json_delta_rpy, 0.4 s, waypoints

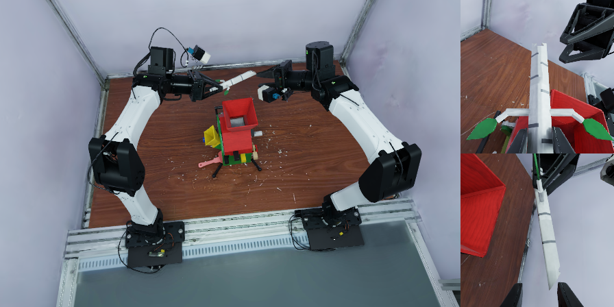R 365 -91 319, 47 79 -38, 47 14 87, 28. L 371 48 298, 10 -94 -32, -89 -23 39, 20. Camera -199 45 936, 46 -2 -89, -9 -100 -2

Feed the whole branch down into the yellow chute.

{"right": {"position": {"x": 5.9, "y": 26.9, "z": 2.0}, "rotation": {"roll": -3.0, "pitch": -6.8, "yaw": 7.3}}, "left": {"position": {"x": 0.1, "y": -0.3, "z": 1.0}, "rotation": {"roll": -0.2, "pitch": -0.3, "yaw": -0.1}, "grip": 0.00}}
